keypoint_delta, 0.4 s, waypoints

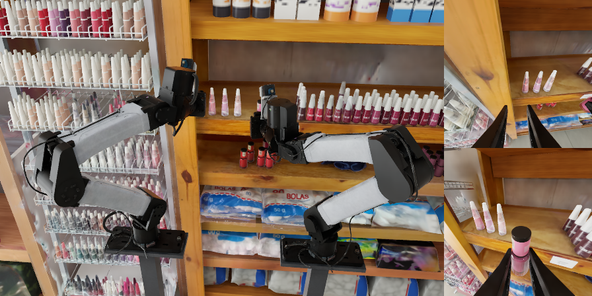R 115 489 978, -17 9 98, 98 -2 17, 27. L -78 437 976, 18 26 95, 98 -1 -18, 32. Camera 749, 0 53 85, 100 0 0

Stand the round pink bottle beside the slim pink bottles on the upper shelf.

R465462548539495511521497497 L500500500504499499495499501
